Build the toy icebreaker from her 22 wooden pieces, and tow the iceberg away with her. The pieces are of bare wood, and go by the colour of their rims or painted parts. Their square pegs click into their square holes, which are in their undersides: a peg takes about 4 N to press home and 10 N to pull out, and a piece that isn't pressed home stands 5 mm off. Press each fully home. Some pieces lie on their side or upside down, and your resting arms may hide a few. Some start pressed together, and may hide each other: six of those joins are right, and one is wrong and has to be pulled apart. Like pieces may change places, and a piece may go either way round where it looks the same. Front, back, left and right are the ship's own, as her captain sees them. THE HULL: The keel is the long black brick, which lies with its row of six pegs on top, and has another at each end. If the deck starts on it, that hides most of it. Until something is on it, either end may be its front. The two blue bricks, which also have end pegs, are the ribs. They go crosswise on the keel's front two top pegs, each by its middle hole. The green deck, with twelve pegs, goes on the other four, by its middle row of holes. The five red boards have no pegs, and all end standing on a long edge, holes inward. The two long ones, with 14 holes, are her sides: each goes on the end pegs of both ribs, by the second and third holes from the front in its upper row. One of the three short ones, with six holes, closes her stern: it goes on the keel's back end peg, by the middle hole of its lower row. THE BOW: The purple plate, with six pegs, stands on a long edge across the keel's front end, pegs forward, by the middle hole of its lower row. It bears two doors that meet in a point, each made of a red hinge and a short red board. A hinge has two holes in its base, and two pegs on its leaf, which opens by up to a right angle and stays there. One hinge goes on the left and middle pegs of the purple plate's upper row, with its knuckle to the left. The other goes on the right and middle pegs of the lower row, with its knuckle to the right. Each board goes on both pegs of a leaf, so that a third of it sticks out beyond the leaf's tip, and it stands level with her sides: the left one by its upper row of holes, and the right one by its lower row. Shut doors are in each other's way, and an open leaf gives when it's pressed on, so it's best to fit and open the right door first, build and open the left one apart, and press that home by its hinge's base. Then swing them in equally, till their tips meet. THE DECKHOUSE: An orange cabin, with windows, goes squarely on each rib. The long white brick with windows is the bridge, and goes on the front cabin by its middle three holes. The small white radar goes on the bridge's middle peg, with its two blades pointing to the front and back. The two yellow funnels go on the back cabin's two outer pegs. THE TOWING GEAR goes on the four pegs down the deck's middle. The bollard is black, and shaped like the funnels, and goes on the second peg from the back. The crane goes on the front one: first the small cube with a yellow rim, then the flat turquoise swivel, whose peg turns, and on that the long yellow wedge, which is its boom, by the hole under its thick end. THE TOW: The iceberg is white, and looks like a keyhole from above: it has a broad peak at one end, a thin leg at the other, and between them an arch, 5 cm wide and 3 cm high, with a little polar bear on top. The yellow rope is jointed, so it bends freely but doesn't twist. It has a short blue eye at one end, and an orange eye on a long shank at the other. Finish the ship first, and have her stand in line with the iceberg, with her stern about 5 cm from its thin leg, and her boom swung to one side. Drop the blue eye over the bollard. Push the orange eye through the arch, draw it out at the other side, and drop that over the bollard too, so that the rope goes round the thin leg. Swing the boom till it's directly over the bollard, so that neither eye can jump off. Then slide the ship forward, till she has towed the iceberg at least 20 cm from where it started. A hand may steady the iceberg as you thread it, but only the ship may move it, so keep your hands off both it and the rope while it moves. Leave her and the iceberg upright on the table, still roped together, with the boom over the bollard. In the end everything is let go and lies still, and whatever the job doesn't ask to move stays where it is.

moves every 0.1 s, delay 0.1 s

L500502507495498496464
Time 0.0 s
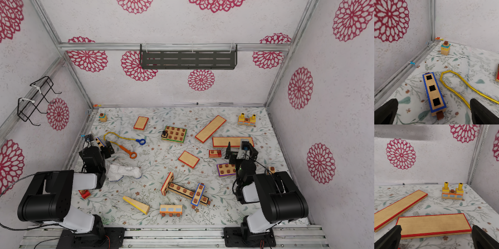C551 R560688375511507599599497489092 L385694380459529587591500542092

L499505513491495491464
L498507516487492488481
L497511513485490487500
L498521504481488487500
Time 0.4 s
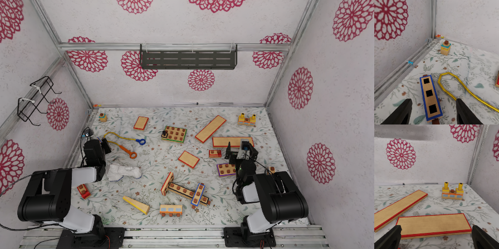C551 R560688375511507599599497489092 L385693385458536584589496546057

L497529498479487487500
L497531493478486487500
L497529490478485488500
L497525489481486491500
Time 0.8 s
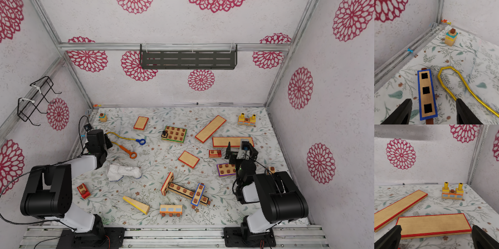C551 R560688375511507599599497489092 L384697388456554572583493556057

L498522488485488494500
L497521487487490496500
L497519489489491497500
L497514493491492498500
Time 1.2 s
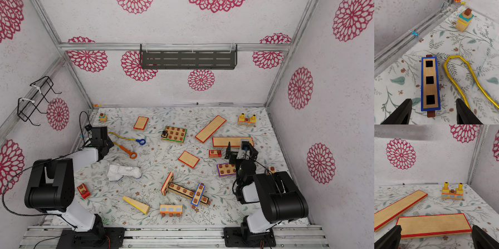C551 R560688375511507599599497489092 L384703386455566560577495564057

L497510495493493499500
L497506495495495500500
L497503496497496501500
L498501497498497501500
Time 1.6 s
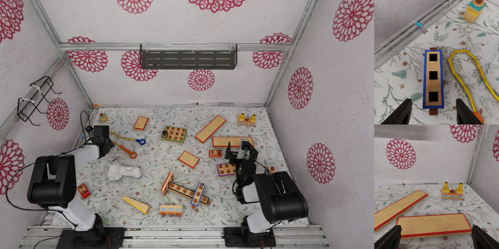C551 R560688375511507599599497489092 L384706385454571554574497568057

L498500498498497502500
L498500499498498502500
L498499499498498502500
L498500500
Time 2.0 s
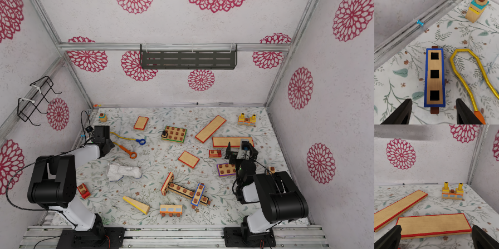C551 R560688375511507599599497489092 L384706384453571552573498568057

hold
hold
hold
L492507506
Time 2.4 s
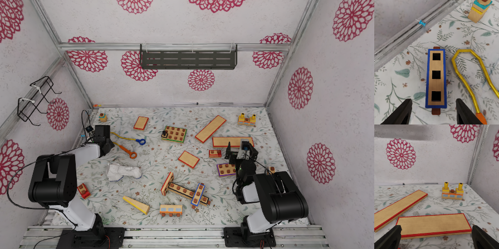C551 R560688375511507599599497489092 L383706384451571551572500569057

L487514511
L487514512
L486512514
L488507516504501499500
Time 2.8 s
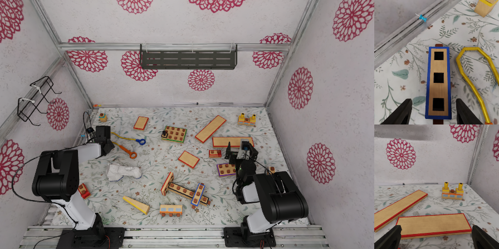C551 R560688375511507599599497489092 L381711385450572548571502570057

L490505518505502499500
L493503514504502499500
L494503512503502499500
L495502512503502499500
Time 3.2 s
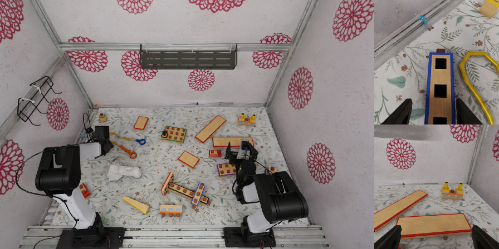C551 R560688375511507599599497489092 L378714388450572548570502571057

L494503511503502499500
L494505510503503499500
L493505510503503499500
L494504510503503499500
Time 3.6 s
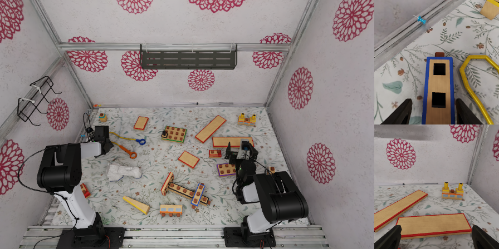C551 R560688375511507599599497489092 L377716390449571549570502571057

L496502509502502498500
L497499508502502498500
L498498507503502498500
L498500504502502499500
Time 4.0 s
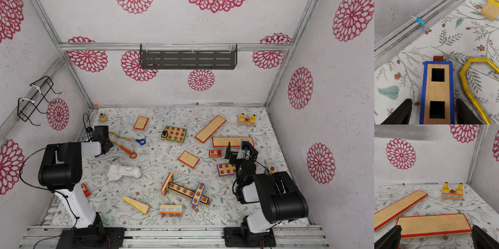C551 R560688375511507599599497489092 L376716391450571549571501571057

L498501503
L498501503
L499501502
hold
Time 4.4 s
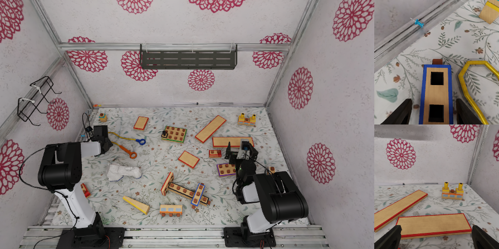C551 R560688375511507599599497489092 L376716392450570551571499570057

L501502500
L501502499
L500503497
L500503497
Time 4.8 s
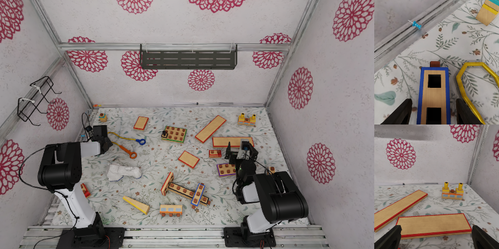C551 R560688375511507599599497489092 L376716393451570552572499569057

L500503497
L500502498
L499501498
hold
R486494501502493503500 L499500499500500500460
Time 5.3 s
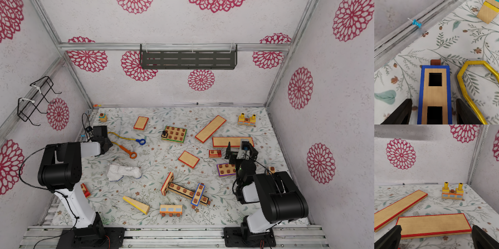C551 R560688375511507599599497489092 L376717392451571551572499569057

R472487503503487506500 L500500500500500500460
R472487503504487507500 L500499500500500500463
R465481503505484509500 L500499500500500500470
R460478502505481510500 L500499500500500500470
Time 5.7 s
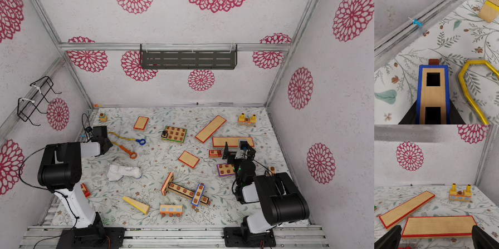C551 R554687376501505600600501499092 L376717392451571551572499569031

R467479502505484508500 L500499500500500500470
R465477499504483509500
R461478497503481510500
R467481497502484508500
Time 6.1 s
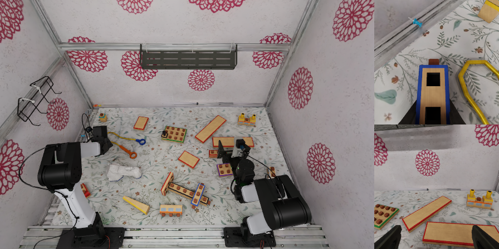C551 R544681375485501599598509515092 L376717392451571551572499569031

R464479495503482509500 L503485501
R462480493502480509500 L505472502500501499490
R468482494501483508500 L505471502
R468479492502483508500 L517464509505503496490
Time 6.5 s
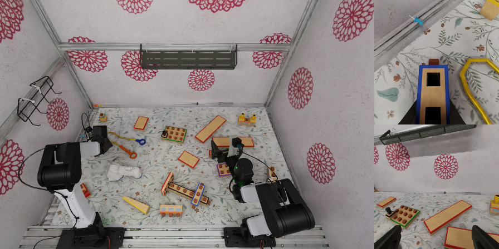C551 R534677374467497594593515533092 L376715391452572549572501569031

R468479490501483508500 L528462515509505492490
R468480489501483507500 L534463517510506490490
R467479486501482507500 L542464520512507487490
R467478485501481507500 L546466520513508485490
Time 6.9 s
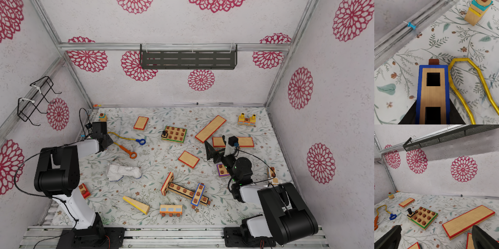C551 R527673371456494589587520545092 L381709393458573554575494566031

R469480485500482507500 L543470517512507485490
R469479483500482507500 L545470516511507484490
R469479481499481507500 L548467515512507483490
R471479481499482506500 L546466515512507484490
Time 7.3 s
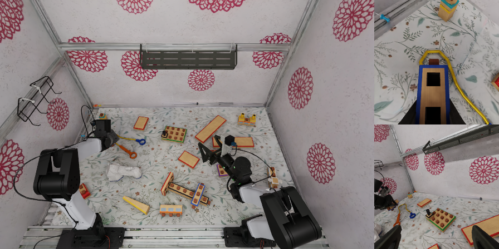C551 R519668367442490581577524559092 L393706396472574561577480560031

R471479479499481506500 L548464513512508483490
R471479477499481505500 L549463512511508483490
R473481477499482505500 L547464511510508483490
R474480475499481505500 L550462509510508483490
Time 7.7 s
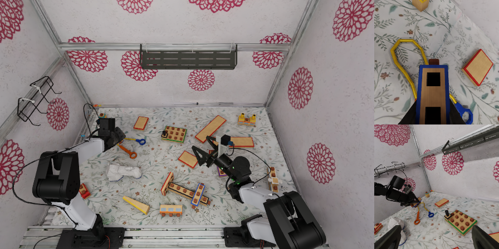C551 R510662360427487567562528573092 L407701398489573568578464552031

R475480474498481505500 L550461506509509482490
R476481475498482504500 L548461504509508482490
R471480483499485503500 L549459502508509482490
R467482493499488503500 L550458501508509481490
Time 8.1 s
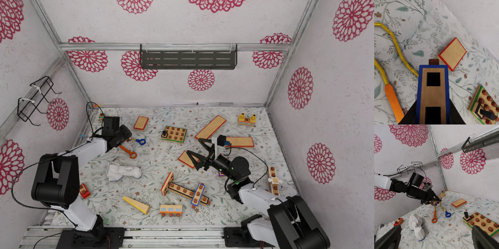C551 R504659354418484556550531581092 L418697398503571570576452545031

R466485499498490502500 L549459500507509482490
R477492502497494501500 L550458497507510481490
R489495502498498501500 L550458494506510481490
R496496502 L549458493505510482490
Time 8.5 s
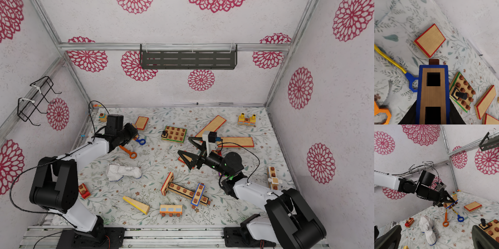C551 R495655352413483547541531586092 L431691397519568571571441538031

R497497502 L549457490505510482490
R497497502 L549456489504511481490
R497497502 L547456487504511482490
R498498502 L546455485503511482490
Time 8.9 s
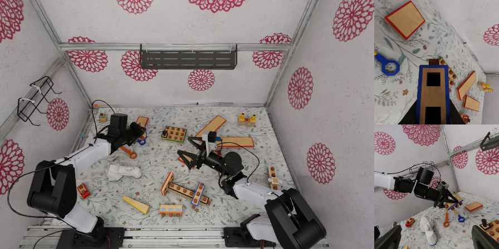C551 R494654352413483547540532586092 L443685393535564569565431532031

R499499502 L547454482503512481490
L545454481502512482490
L544454479502512482490
L544454477501513482490
